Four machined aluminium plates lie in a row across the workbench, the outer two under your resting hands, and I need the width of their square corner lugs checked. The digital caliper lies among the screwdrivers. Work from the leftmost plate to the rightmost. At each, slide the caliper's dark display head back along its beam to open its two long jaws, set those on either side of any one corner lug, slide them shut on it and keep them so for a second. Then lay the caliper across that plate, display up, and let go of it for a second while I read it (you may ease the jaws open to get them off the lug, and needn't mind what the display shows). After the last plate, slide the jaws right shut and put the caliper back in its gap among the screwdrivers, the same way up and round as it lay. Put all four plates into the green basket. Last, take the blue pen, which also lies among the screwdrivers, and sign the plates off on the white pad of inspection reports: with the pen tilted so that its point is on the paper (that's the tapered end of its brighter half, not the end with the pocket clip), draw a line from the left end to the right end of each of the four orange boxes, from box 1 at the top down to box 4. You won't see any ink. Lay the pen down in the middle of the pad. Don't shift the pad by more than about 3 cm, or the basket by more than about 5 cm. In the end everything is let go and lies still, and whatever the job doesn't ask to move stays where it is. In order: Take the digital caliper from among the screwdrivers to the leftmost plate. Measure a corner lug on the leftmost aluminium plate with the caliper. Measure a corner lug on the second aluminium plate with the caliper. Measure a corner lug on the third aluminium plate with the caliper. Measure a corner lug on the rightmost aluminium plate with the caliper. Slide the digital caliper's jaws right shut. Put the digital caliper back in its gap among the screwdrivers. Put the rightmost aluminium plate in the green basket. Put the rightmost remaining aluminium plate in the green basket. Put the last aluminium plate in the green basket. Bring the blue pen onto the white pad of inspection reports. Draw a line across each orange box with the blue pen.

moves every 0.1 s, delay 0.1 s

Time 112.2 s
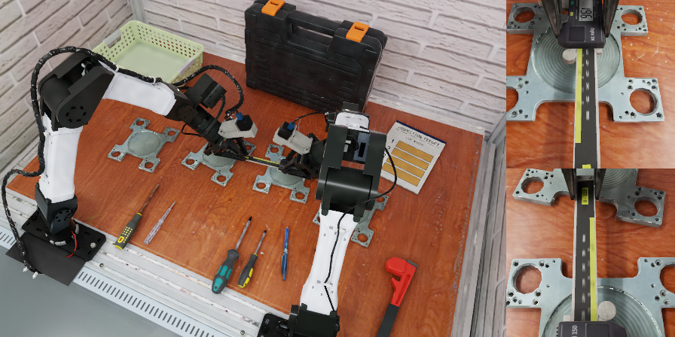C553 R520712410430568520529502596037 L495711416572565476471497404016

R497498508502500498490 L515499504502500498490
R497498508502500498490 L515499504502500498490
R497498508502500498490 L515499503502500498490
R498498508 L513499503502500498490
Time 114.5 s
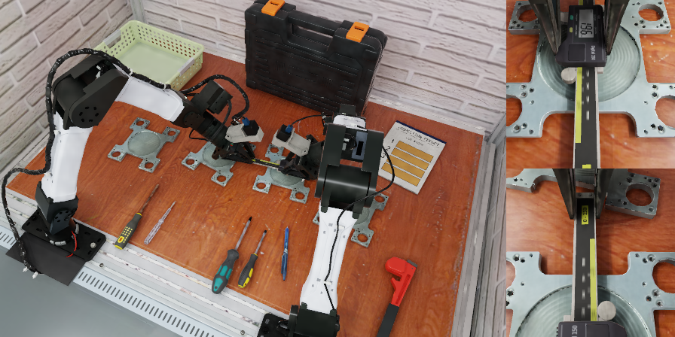C553 R520717413431570522529498596037 L500716417574564478471501404016

R501506494 L495505498
R501506494 L495505497
R501506494 L495505497
R501505495 L496504498
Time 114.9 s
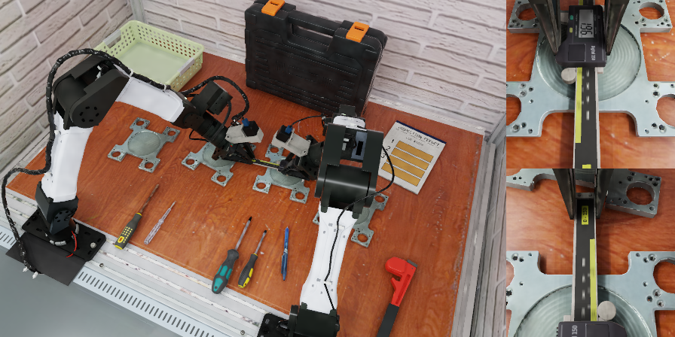C553 R520717413432570522528498596037 L499717417574564478471501404016

R502503496 L497502499
R503501496 L498501499
R502501497 L498500499
R501500497 L498500500
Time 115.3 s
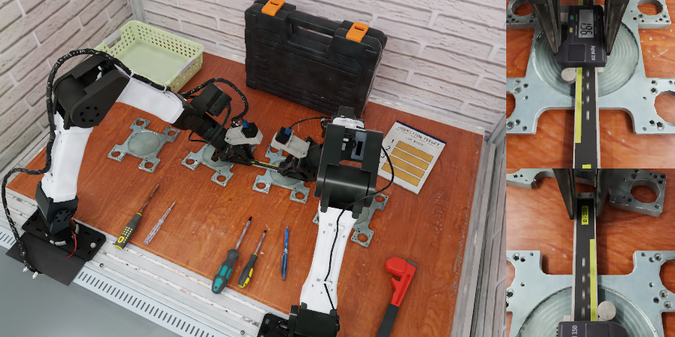C553 R520718412431569521529499596037 L499718417574564478471501404016

R501500497 L498500499
R501500498 L499500498
R501500498 L499500497
R501500498 L499500498
R501500498 L499500498
R501500498 L499500498
R501500498 L499500497
L499500498
L499500498
L499500498
R500500499499500500519 L499500498499501500521
R501500499500500500519 L500500499500500500521
R501500500500500500516 L500500500501500500518
R498500500 L503499507504498500500
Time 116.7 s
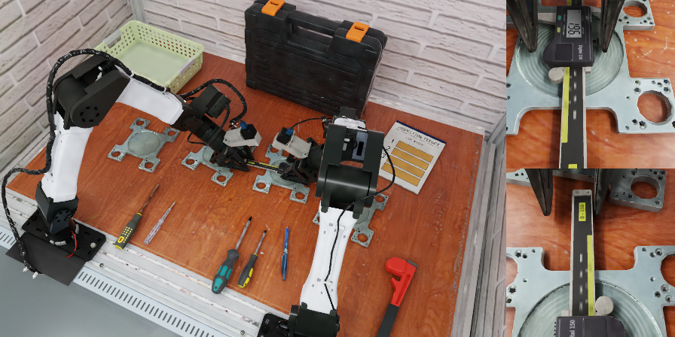C553 R521718412431569522530500596054 L498718414573563473469496405035

R497500500 L503498509505498500500
R497500500 L503498509505498500500
R497500500 L503498509505498500500
L503498508504498500500
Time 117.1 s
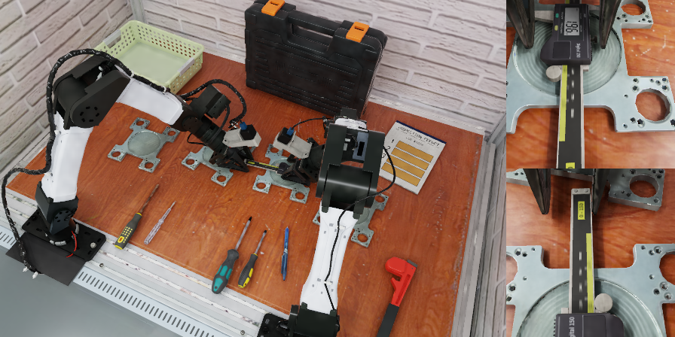C553 R521718412431569522530500595055 L498718414573563474469497405035

L504497507503498499500
R499500502 L505496506503498500500
R499500503500499499500 L506495505503498501500
R499500503 L505496503
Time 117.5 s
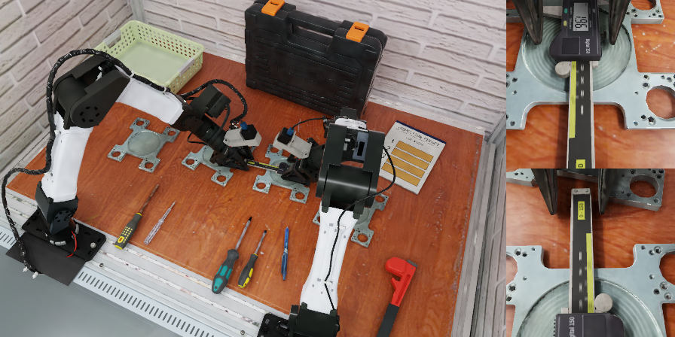C553 R521718412431569522530500595055 L498718416573564477471499404035

R499500503 L502497501
R499500504 L500499498
R499500504 L500499497
R499501503 L500499497
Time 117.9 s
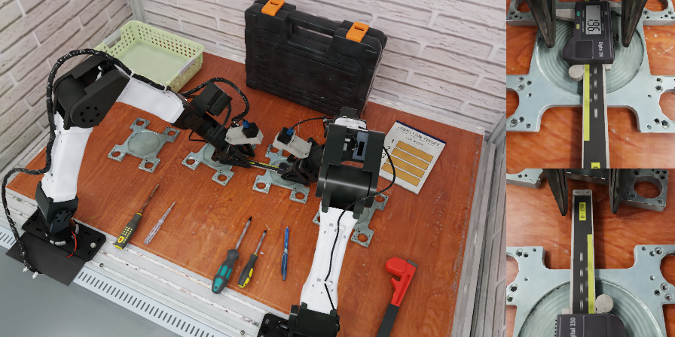C553 R521718412431569521529500596055 L499718418573565480472502404035

R500502502 L500499497
R501503500 L500498498
R501503500 L500498499
L500498500
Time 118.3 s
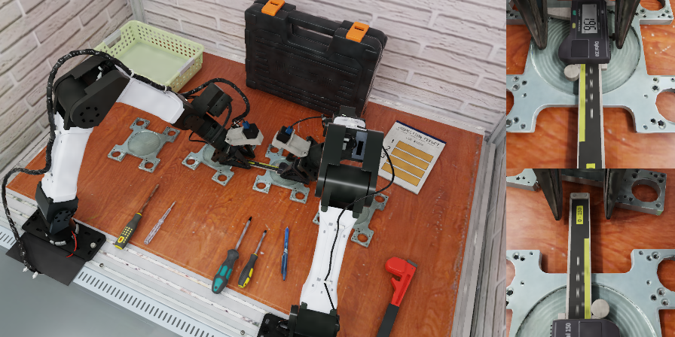C553 R520718413431569521529500596055 L499718417572566479471501404035

L501497500
L501497500
L501497500
L501498500
